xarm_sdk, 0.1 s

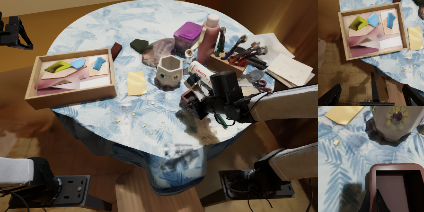R 287 -138 43, 55 46 -70, 64 -77 0, 10. L 276 356 308, 45 -1 -89, 2 -100 2, 95. Camera -84 8 558, 57 -4 -82, -4 -100 2
right.set_servo_cartesian([287.0, -138.2, 42.7, -179.9, -45.7, 40.0])
right.set_gripper_position(86)
left.set_servo_cartesian([276.3, 356.0, 308.2, 178.8, -26.8, 1.6])
left.set_gripper_position(850)

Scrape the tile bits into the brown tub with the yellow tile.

right.set_servo_cartesian([283.1, -140.3, 47.9, -180.0, -44.5, 39.5])
right.set_gripper_position(0)
left.set_servo_cartesian([286.3, 352.7, 305.4, 178.4, -26.5, 3.7])
